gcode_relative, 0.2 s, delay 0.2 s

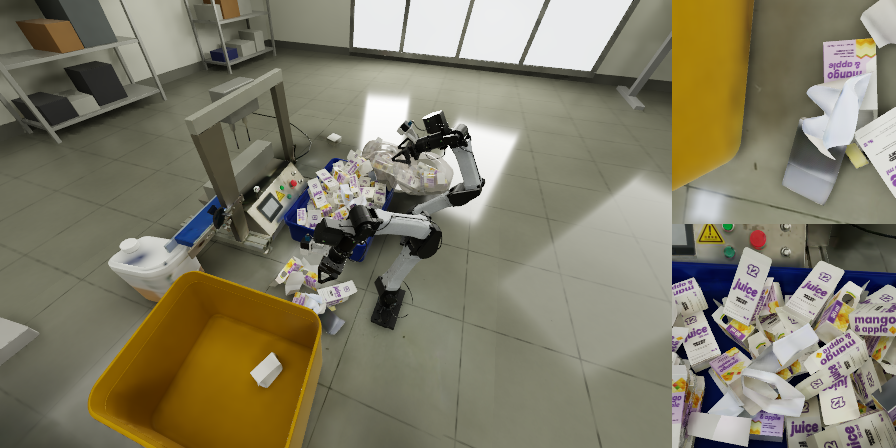R 143 -224 440, 85 -2 -53, 2 -100 7, 95. L 200 372 299, 36 28 -89, 18 -96 -23, 57. Camera -44 810 1017, 30 -65 -70, -91 -42 0

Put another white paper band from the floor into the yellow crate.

T2 G91 G1 X-0.3 Y-0.6 Z-0.1 A-0.1 B0.0 C-0.1 S57.0
